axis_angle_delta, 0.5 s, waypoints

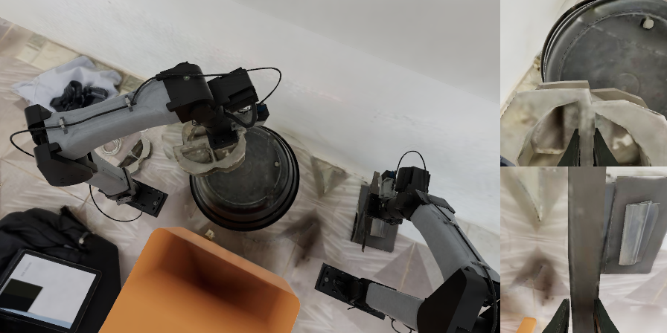R 249 -349 193, 1 2 -100, 13 -99 -2, 24. L 240 125 384, 8 -14 -99, -77 -63 3, 13. Camera 62 -13 997, 20 9 -98, 39 -92 0

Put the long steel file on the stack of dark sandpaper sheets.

right position: -0.3 -4.9 -6.9; rotation: -0.64 0.75 -0.18 1.7; gripper: 0.0
left position: -1.2 -6.7 -0.9; rotation: -0.29 -0.64 0.71 5.2; gripper: 0.0
